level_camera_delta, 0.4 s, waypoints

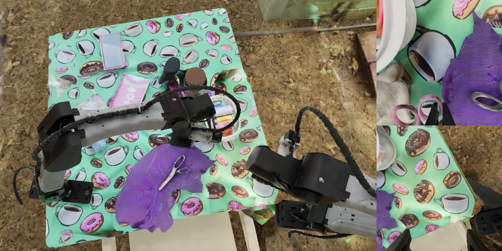R 214 671 97, -1 97 23, 92 10 -38, 67. L -6 765 218, 16 99 -4, -22 -1 -98, 7. Camera 810, -1 94 33, 100 1 0

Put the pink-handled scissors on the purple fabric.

R500500501501501499501 L495482493500500501493
